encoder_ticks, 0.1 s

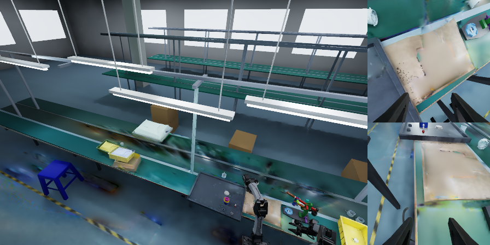R joints -16 81 29 -33 -60 -95, 223 -105 75, 27 83 -49, 96 -24 14, 53. L joints 20 106 104 -80 34 48, 378 243 220, 29 -47 -83, -54 -80 26, 62. Camera -861 589 1754, 80 25 -54, 30 -95 0
1864,2974,2376,1677,1370,973,53,2277,3254,3233,1139,2430,2591,62

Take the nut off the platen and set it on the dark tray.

1864,2974,2376,1677,1370,973,54,2307,3266,3262,1057,2338,2650,62
